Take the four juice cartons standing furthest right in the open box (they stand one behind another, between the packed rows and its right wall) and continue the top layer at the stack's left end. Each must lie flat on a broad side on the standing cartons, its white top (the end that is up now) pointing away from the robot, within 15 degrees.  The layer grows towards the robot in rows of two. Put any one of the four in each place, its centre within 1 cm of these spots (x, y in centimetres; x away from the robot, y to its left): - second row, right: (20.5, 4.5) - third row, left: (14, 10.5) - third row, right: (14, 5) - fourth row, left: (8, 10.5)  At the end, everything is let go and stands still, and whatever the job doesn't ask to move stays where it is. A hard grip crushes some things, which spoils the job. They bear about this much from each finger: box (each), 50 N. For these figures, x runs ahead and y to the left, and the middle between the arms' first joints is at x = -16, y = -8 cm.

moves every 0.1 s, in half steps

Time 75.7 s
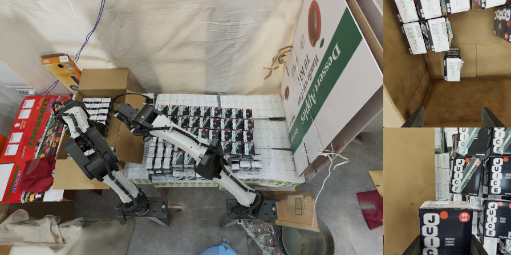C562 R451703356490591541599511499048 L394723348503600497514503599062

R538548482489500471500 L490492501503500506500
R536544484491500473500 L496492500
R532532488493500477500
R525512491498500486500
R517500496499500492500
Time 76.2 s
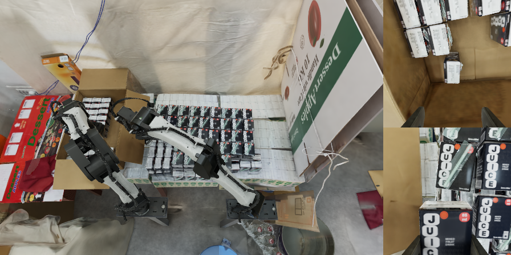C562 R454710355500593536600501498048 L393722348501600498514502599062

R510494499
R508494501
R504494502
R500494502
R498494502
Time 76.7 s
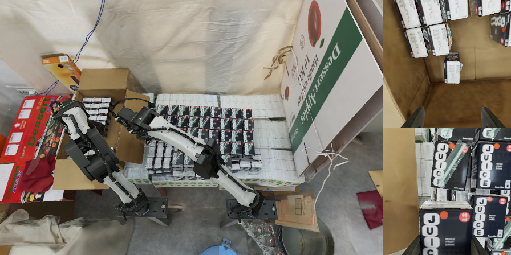C562 R456710354502593536600499498048 L393722348501600498514502599062

R498494502
R498494502
R498494502
R498494500
R498494500
R498494500
R498494502
R498496502
R498496500
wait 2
R500512502496502500500 L504520498
R500526502492506499500 L506540497
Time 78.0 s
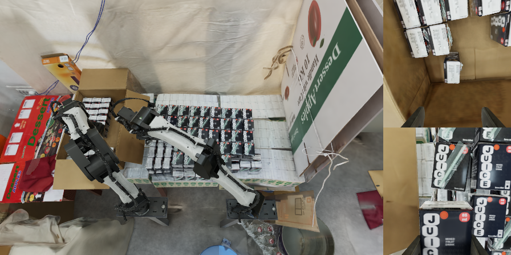C562 R455709355501593537600499498048 L393722348501600498514502599062

R498540504490508499500 L511570495500498500500
R499556508486508498500 L513586495
R503564506485508494500 L506570503
R502570502484506496500 L499562512505496505500
R498566498486504496500 L496560518505496505500
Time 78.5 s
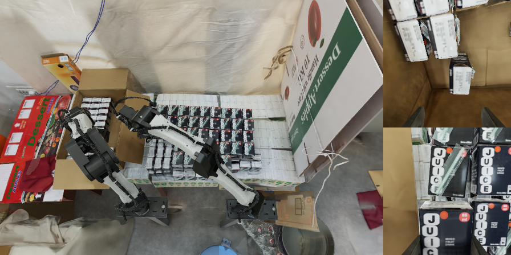C562 R456713356503594535600498495048 L395732345501600497513503599062

R497556494488504499500 L498556514
R491542495492504503500 L501558510
R490538499493504505500 L503558508
R492532497493502505500 L503550506
R494520499493502505500 L505548505
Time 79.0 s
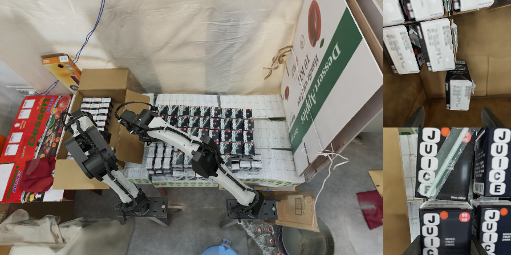C562 R457720356507594532600495495048 L394738346500600499513501599062

R496508502495502507500 L504546504
R496506502495502507500 L505546505
R498506504495502507500 L505548505
R500506504495502507500 L505546505
R502508504495502507500 L505544505
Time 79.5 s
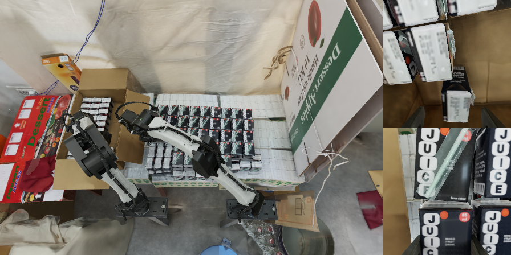C562 R457720356506595532600496495048 L394742347500600499513501599062

R502508504497502506500 L506538503
R499508506497502506500 L508534501
R499508506 L508530499
R499508506 L510530499
R499508506 L510530497
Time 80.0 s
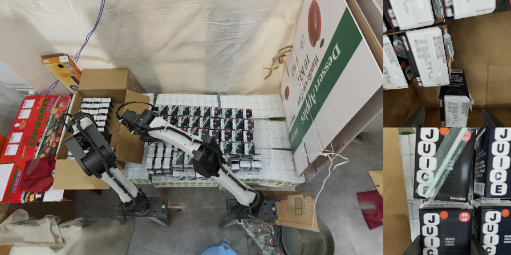C562 R457720356505595532600497495048 L393743347499600499513501599062

R499508506 L510530497
R500508504 L508524497
R500508504 L504514500
R500506502 L502504504
R500506502
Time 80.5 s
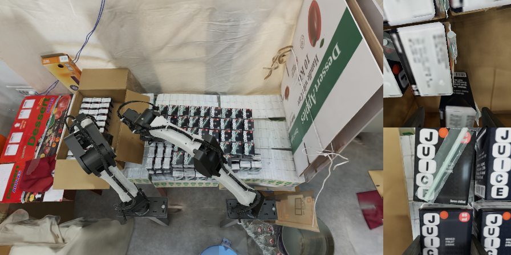C562 R457720357503595531600499494048 L394746347501600498511502599062

R500506500
R500506500
R500506498
R500506498
R500506498498500498514 L502500498500502500495
R500506498498500498506 L502500498500502500495
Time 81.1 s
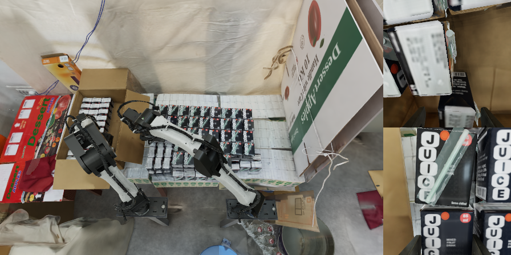C562 R456720357502595532600500494055 L394747347501600498511502599058

R502506498 L500500498500500500494
R505506495 L498498502500500500494
R503506492 L498496502502500500494
R501506490 L498496502502500500494
R501506492 L498496502502500500494
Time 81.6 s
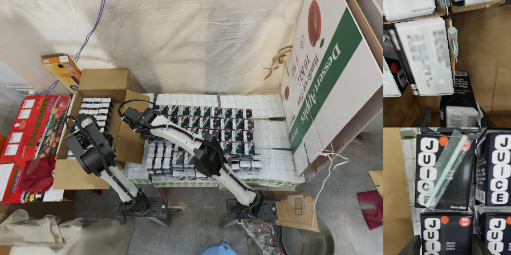C562 R457720358502595532600500493054 L395747347501600498511502599047

R501506492 L498498502500500500494
R503506494 L498498502500500500494
R502504496 L498496502502500500494
R502504496 L498496502502500500494
R502504498 L500498502500500500494
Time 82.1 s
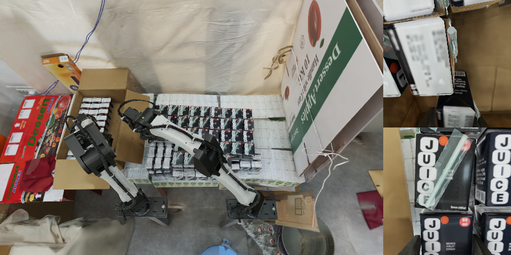C562 R457720358503595531600500493054 L395747347501600498511502599036

R504504498 L500498502500502500494
R504504498 L500498502500502500494
R504502498 L498498502500500500494
R504504498 L500498502500500500495
R502502498 L500498502500500500495
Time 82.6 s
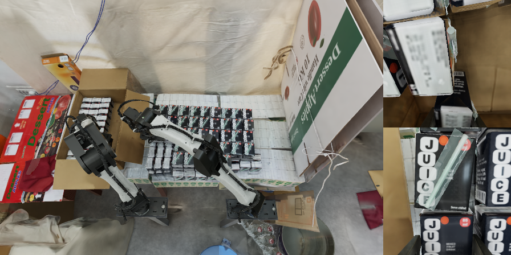C562 R457720358503595531600499493054 L395747347501600498511502599033

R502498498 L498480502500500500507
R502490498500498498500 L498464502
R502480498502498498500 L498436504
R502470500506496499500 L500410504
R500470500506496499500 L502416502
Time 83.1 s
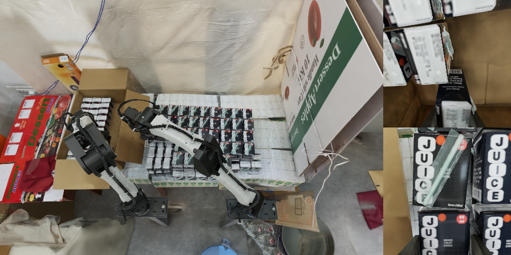C562 R457719357504595531600498493054 L393741349501600498511502599032

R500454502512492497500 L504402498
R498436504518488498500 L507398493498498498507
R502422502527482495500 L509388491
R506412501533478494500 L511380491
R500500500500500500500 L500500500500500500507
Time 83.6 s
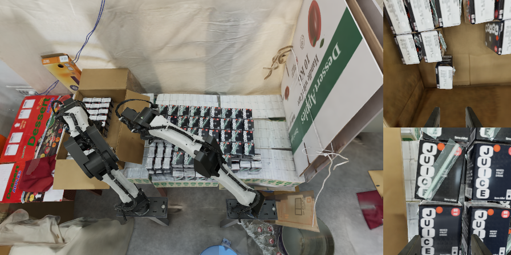C562 R459716357507593535600492499054 L391723351499600501511500599027

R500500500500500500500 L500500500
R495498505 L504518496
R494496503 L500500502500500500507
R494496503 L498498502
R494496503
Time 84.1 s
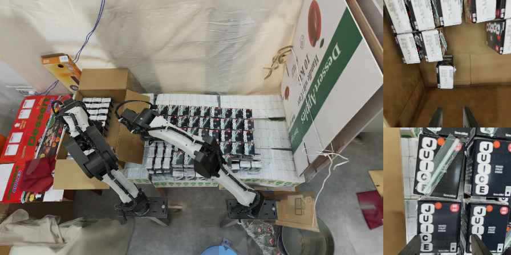C562 R459716356508594535600492500054 L391725351500600500511500599023

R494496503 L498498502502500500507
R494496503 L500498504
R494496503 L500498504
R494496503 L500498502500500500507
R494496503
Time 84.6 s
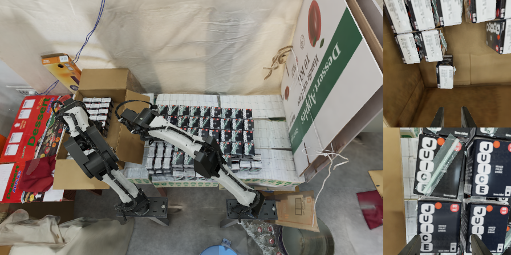C562 R459716356508594535600492500054 L391725351500600500511500599018

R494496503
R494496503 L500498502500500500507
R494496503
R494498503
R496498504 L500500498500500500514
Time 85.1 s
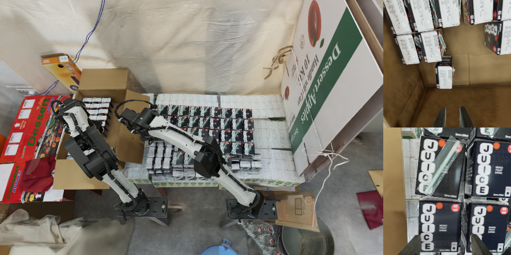C562 R459716356507593535600492500054 L391724351499600500511500599018

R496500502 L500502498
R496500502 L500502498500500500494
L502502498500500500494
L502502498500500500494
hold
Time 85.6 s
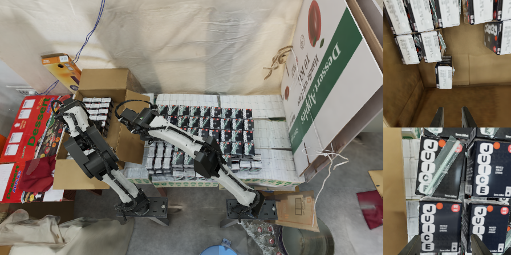C562 R459716356507593535600493499054 L391724351499600500511500599018

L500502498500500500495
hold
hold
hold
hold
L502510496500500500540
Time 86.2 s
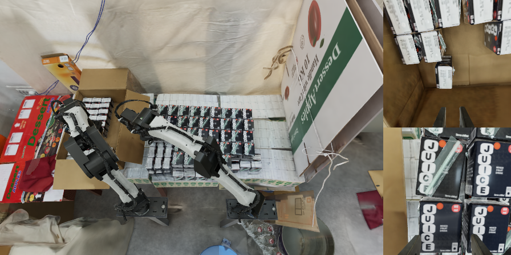C562 R458716356507593535600493499054 L391724351499600500511500599024

L505520495498500500540
L508534487498500500526
L510542485498500500505
L510552483
L506556487502500500500
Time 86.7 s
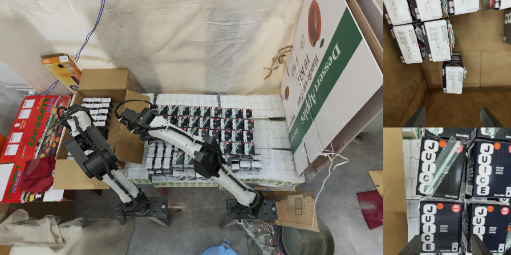C562 R458716356507593535600493499054 L394732347502600496511504599059

L498556496
L494550503505500505500
L491538509505500505500
L491538507
L493538505
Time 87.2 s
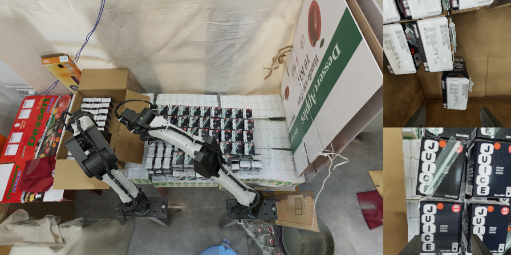C562 R458716356507593535600493499054 L395739347501600498512501599059

L496534502
L498532502
L496530502
L498532502
L498534500
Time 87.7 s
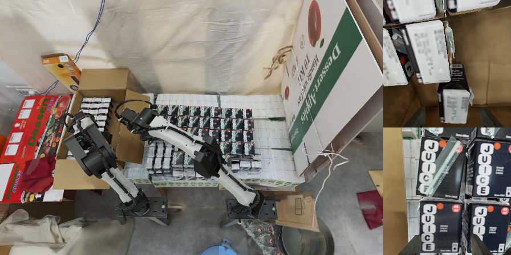C562 R458716356507593535600493499054 L394743347500600499512501599059

L496532502
L496528502
L498522502
L498518500
L500516498
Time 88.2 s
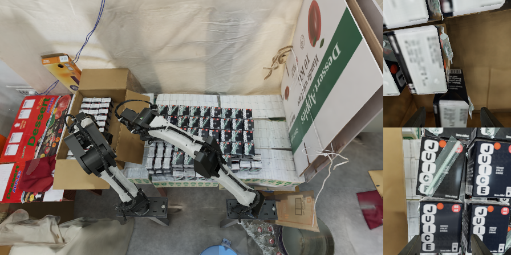C562 R458716356507593535600493499054 L394746348500600499512501599059

L500514496
L500514496
L502514496
L503512494
L500508496
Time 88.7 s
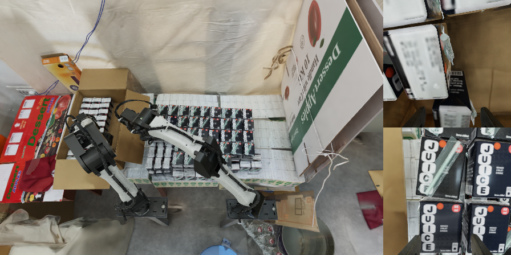C562 R458716356507593535600493499054 L394747348501600498512502599059

hold
hold
hold
hold
L498500500500500500495
L498500500500500500495
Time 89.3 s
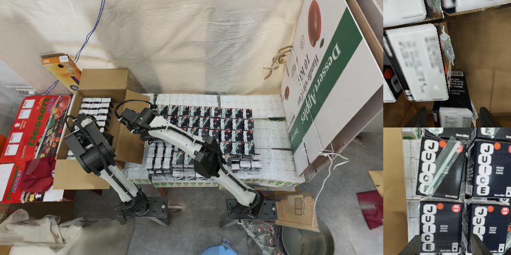C562 R458716356507593535600493499054 L394747348501600498512502599056

L500500500500500500490
L498498500500500500490
L498498500500500500490
L498498500500500500490
L500498500500498500490
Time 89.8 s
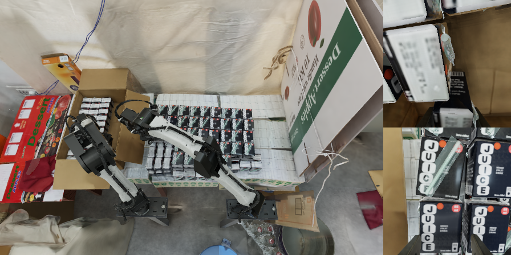C562 R458716356507593535600493499054 L394748348501600498512502599037

L500498500500500500490
L500498500500500500490
L500498500500500500490
L500498500500498500495
L500498500500500500495
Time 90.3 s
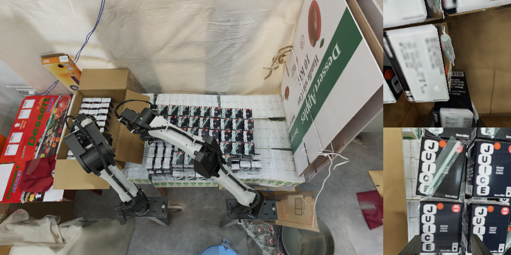C562 R458716356507593535600493499054 L394748347501600498512502599033

R500494500 L500498500500500500495
R500488500502498500500 L500498500500500500505
R500476500504496498500 L500494500
R504466500506496499500 L502488500
R508448501511492495500 L504478500
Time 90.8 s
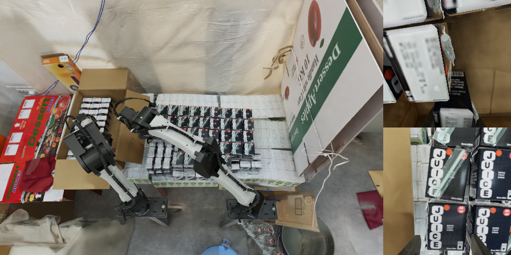C562 R456713357503593537600497499054 L394748348501600498512502599033

R516442498515490492500 L506468501
R525430497522484486500 L506448501
R529424491526480483500 L504428504
R534408486536474484500 L499392510504498502500
R534386486544470489500 L498364514506498503500
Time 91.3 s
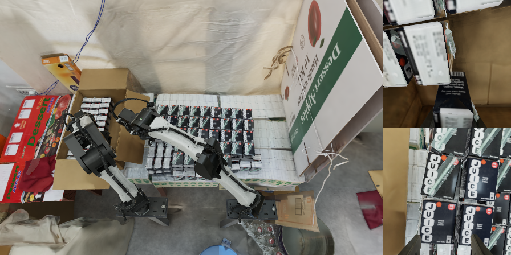C562 R460708356509589544599487507054 L394741348502600497512503599033

R527380493549468496505 L501356510
R516384504552468502505 L508364501
R511406507546474503500 L515388492
R509432507546474501500 L522394486497496494500
R507446507546474501500 L521390488497496494500
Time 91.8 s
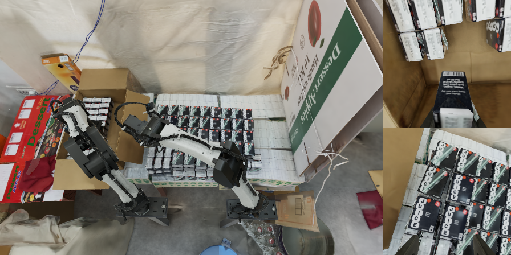C562 R465699354503578562596481521058 L392721351501600499512501599033

R508452503544476501500 L521392492499496494500
R502438504546476505506 L537392494501494492500
R501430506547474508506 L555400492502492486500
R504428504545476507500 L563410491502492484500
R505428505547476508500 L579416497508490483500
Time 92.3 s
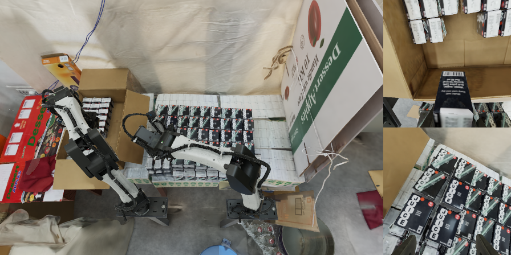C562 R468700353495567574591472531064 L395706352506600500508500600033

R504428502549476508500 L595424501516488482500
R504432500545478507500 L596430503520486484500
R502432500545478507505 L602434504520484480500
R502430500547478510505 L607448500517484474500
R506434499545480509500 L603462500511486471500
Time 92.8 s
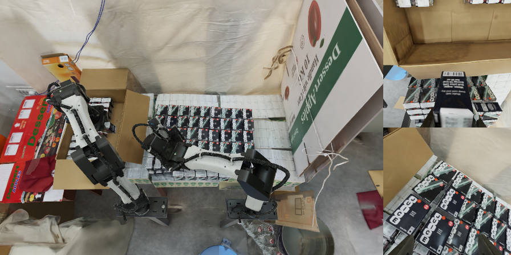C562 R471701353485553584584463539068 L409696355514598512500488599033

R504432496545480509500 L604464502510484469500
R502428496547478510500 L608460505510484467500
R505430495545480511500 L604460502510484467500
R507430495545478511506 L607458498508484465500
R505430495547478513506 L609458499504484462500
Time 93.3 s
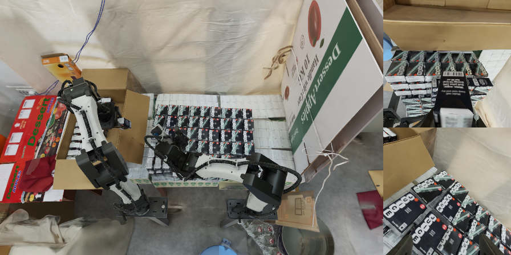C562 R473701352474538589576452543072 L425693357529594518490484598033

R507432493543478513500 L603460498502484464500
R507434493545476513500 L609466499494484461500
R505434493545474515500 L611472497489482460500
R505434493542476517500 L603476494486484462500
R507436493544474517505 L604486492480482461500
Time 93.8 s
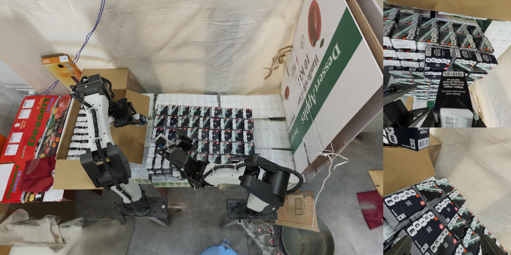C562 R475703350462523590568441544075 L442690360545588517480491598033

R509442493549470516505 L604492492474482461500
R507448493541474515500 L586492492478484467500
R503456492537476512500 L579498497478486467500
R499452490535480514500 L571506498475486469500
R503458488531482514500 L566512500475488471500
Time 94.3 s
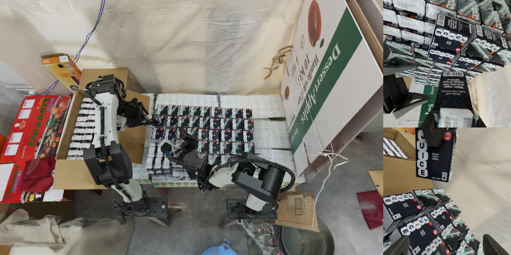C562 R477703350451509587563435542079 L455691359556582510472507596033

R505462489525486511500 L554508500482492478500
R503456490521488512500 L548504502488492481500
R503454492516492514500 L544502503490494481500
R503462494513494512500 L544502501488494481500
R505470495511496509500 L542502501490496483500
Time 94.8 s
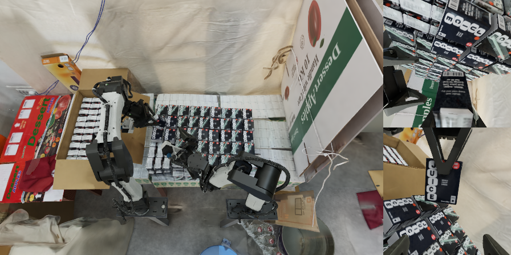C562 R477701349448502585563434540079 L460693360562578506470517594033

R507474495509496507500 L538502500490496483500
R507476495507496507500 L538502500490496483500
R504480496505498507500 L538502500490496483500
R502480498503498506500 L536502498490498485500
R500482498 L530498498493498487500
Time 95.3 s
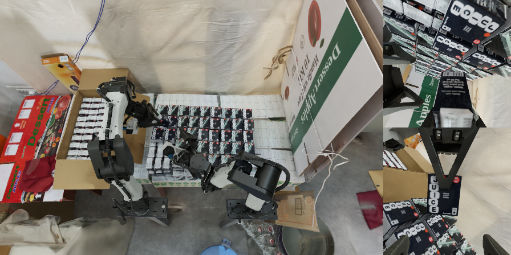C562 R477700349446499584564434540079 L464694360565576504469522592033

R502488498 L525496497495498487500
R502490500 L523496497495498489500
R502490500 L521494496497500490500
R502494500 L521494496497500490500
L517494496497500492500
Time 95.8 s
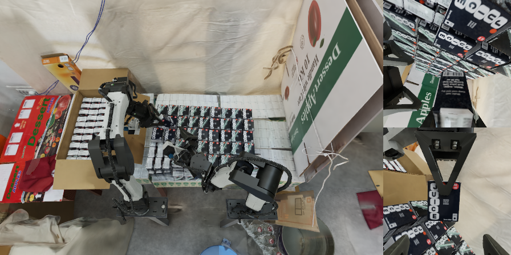C562 R477698348446497584564435539079 L466694360567574503469524592033

L510496497499500494500
L506498499
hold
hold
hold
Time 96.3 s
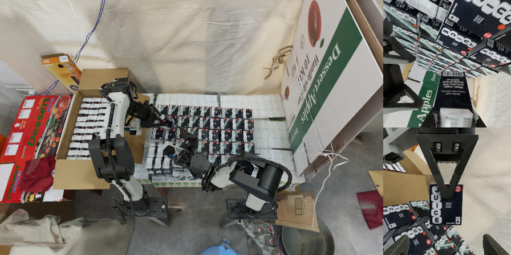C562 R477698348446497584565435539079 L467694360569572503469526592033

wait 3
R492498513
R485492528498502502500
R476490537
R467488540
R464500534
R469516525494498497500
